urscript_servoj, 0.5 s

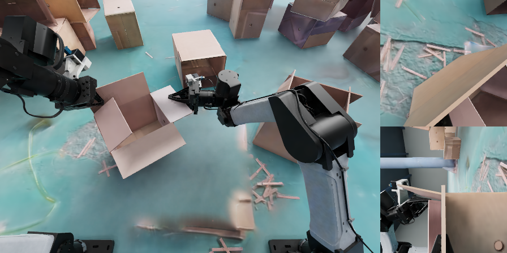R joints 25 134 81 56 -63 93, 432 60 158, 4 100 3, 0 3 -100, 3. L joints -3 87 82 -57 11 -9, 366 260 210, 45 -22 -87, 0 -97 24, 0. Camera 37 -7 554, 57 1 -82, 0 -100 -2
servoj([0.4393, 2.3314, 1.4057, 0.9806, -1.0918, 1.6166]) # right
rq_move(247) # right
servoj([-0.0527, 1.5141, 1.4358, -1.0024, 0.1957, -0.1603]) # left
rq_move(255) # left

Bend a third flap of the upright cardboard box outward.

servoj([0.4345, 2.3451, 1.3989, 1.0653, -1.1322, 1.7468]) # right
rq_move(255) # right
servoj([0.0113, 1.5995, 1.3771, -0.8462, 0.2549, -0.0782]) # left
